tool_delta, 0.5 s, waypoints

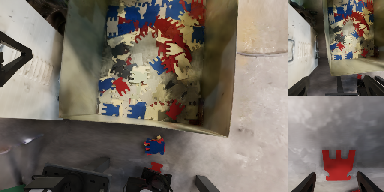R -10 772 -215, -1 100 2, -97 -1 26, 71. L -239 212 110, 10 89 44, 99 -3 -16, 92. Camera 803, -8 98 17, 100 8 0

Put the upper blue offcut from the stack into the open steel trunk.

R468515421499501563499 L500500500
